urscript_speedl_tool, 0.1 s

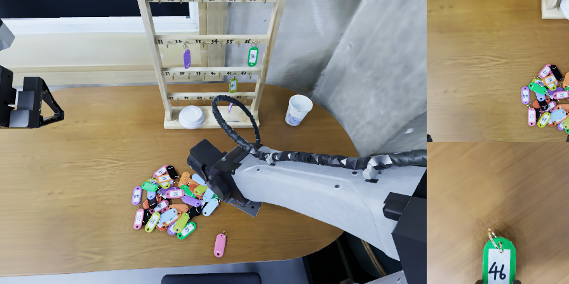R 87 524 195, 28 92 26, 84 -10 -53, 21. L -274 238 209, 0 89 46, 100 0 2, 93. Camera 548, 1 83 56, 100 -1 0

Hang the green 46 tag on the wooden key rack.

speedl(in_tool([0.120, -0.054, -0.005, -0.13, 0.40, -0.53]), a=5) # right
rq_move(212) # right
speedl(in_tool([0.000, 0.000, 0.000, 0.00, 0.00, 0.00]), a=5) # left
rq_move(0) # left
